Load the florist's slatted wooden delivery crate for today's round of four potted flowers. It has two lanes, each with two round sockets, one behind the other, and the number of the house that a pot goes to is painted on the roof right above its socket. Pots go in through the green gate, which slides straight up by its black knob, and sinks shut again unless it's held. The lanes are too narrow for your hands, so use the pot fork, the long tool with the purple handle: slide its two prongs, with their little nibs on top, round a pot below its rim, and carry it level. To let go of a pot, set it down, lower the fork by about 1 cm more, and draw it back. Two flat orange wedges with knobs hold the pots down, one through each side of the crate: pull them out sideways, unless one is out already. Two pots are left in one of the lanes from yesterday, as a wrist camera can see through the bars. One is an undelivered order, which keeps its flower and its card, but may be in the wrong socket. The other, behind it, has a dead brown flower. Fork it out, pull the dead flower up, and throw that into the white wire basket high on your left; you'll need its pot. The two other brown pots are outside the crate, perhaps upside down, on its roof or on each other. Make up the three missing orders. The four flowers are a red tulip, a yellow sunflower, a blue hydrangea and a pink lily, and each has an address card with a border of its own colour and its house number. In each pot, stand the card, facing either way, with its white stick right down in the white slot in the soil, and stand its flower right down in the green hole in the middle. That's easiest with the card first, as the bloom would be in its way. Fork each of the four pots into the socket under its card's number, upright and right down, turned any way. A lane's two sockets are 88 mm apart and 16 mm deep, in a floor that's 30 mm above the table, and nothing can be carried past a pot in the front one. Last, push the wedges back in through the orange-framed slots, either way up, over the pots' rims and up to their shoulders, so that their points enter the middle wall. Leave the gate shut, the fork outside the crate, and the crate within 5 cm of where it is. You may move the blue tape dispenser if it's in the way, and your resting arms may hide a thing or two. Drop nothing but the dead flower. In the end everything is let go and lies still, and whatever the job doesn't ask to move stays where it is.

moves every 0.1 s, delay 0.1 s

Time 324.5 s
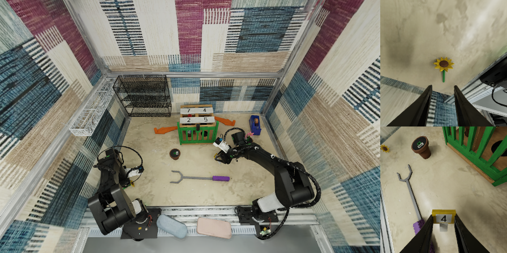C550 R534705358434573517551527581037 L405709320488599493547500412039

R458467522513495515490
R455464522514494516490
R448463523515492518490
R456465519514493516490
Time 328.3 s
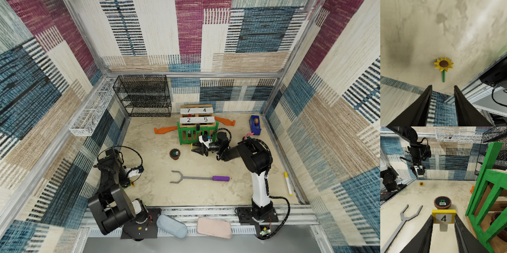C550 R499696370400507500500500600037 L405709320488599493547499412039

R500502500
R500502500
R500502500
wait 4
R487500499
R474499499498502500490
R462498499499502501490
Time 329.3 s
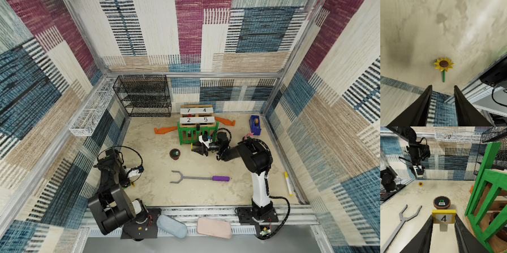C550 R498696371400507502502499600037 L405709320488599493547499412039

R457500497
R465506500499501501490
R473513504
R478515505498502500490
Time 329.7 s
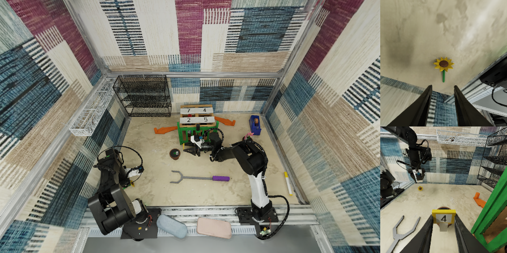C550 R486693369400505500500498600037 L405709320488599493547499412039

R479513504499501501490
R483511502
R485511501
R487510501
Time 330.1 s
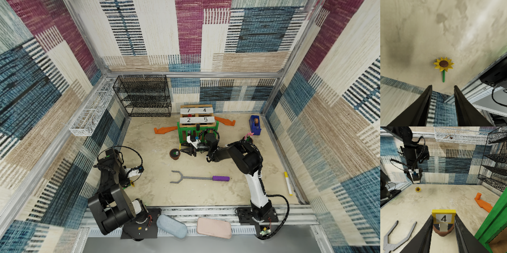C550 R481694369400505501501499600037 L405709320488599493547499412039

R487510501501500501490
R487511500
R487512500
R487512500
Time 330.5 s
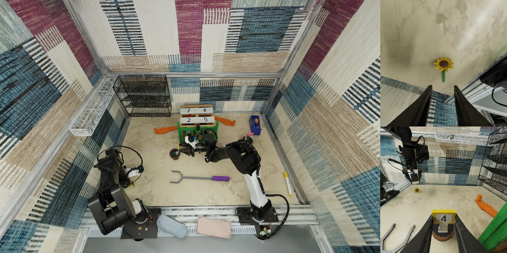C550 R478695369400504501501498600037 L405709320488599493547499412039

R489510500
R492510500
R495511501
R496511501
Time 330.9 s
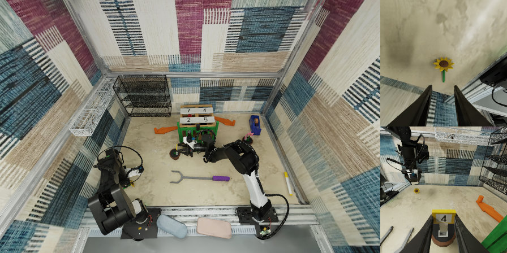C550 R476695369400504501501497600037 L405709320488599493547499412039

R496511501
R496511501
R497509500
R498505499
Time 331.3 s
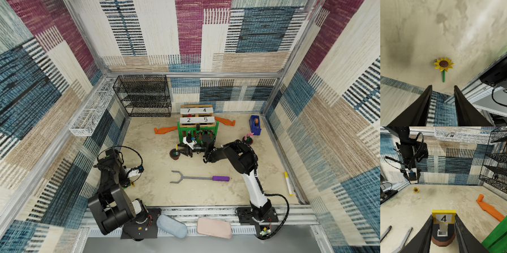C550 R476698370400504501501498600037 L405709320488599493547499412039

hold
R499498500
hold
hold
